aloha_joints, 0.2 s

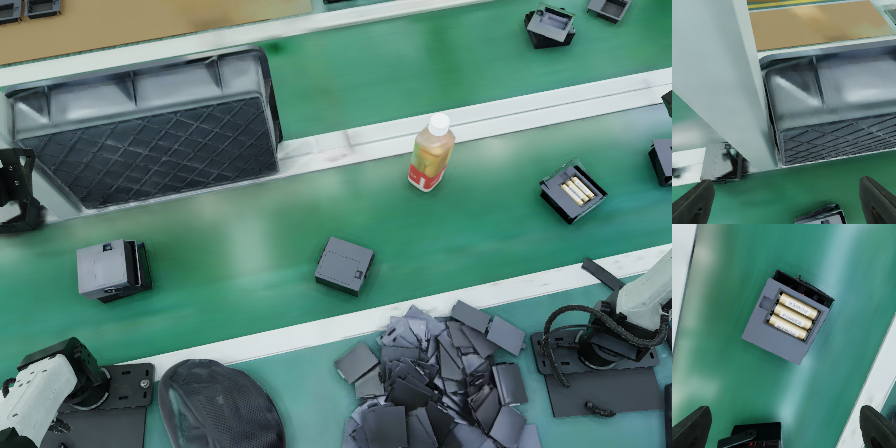R joints -29 104 92 -66 9 34, 324 -631 151, 11 -25 -96, -90 -43 1, 94. L joints 19 51 64 -49 16 11, 269 463 298, 83 -1 -56, -1 -100 0, 94. Camera -148 7 884, 43 -1 -90, -7 -100 -2
[0.340, 0.888, 1.115, -0.855, 0.283, 0.194, 1.00, -0.508, 1.806, 1.611, -1.156, 0.158, 0.598, 1.00]

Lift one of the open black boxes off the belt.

[0.340, 0.888, 1.115, -0.855, 0.283, 0.194, 1.00, -0.553, 1.953, 1.719, -1.150, 0.210, 0.810, 1.00]
